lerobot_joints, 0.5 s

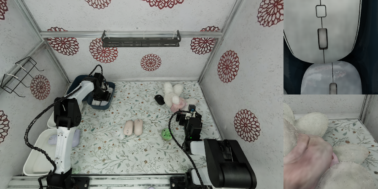R joints -4 86 13 55 7 -2, 361 -346 123, 95 -18 -24, -17 -98 7, 91. L joints -8 146 127 -60 6 1, 528 208 29, 18 -14 -97, -19 -98 11, 63. Camera -59 -62 796, 64 0 -77, -1 -100 0
{"right_j1.pos": -3.6, "right_j2.pos": 85.5, "right_j3.pos": 13.4, "right_j4.pos": 54.7, "right_j5.pos": 6.9, "right_j6.pos": -1.8, "right_grip.pos": 100, "left_j1.pos": -7.9, "left_j2.pos": 145.9, "left_j3.pos": 127.4, "left_j4.pos": -60.5, "left_j5.pos": 6.0, "left_j6.pos": 0.8, "left_grip.pos": 69}

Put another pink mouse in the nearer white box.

{"right_j1.pos": -3.6, "right_j2.pos": 85.5, "right_j3.pos": 13.4, "right_j4.pos": 54.7, "right_j5.pos": 6.9, "right_j6.pos": -1.8, "right_grip.pos": 100, "left_j1.pos": -8.6, "left_j2.pos": 133.5, "left_j3.pos": 128.2, "left_j4.pos": -69.6, "left_j5.pos": 6.8, "left_j6.pos": 0.1, "left_grip.pos": 81}
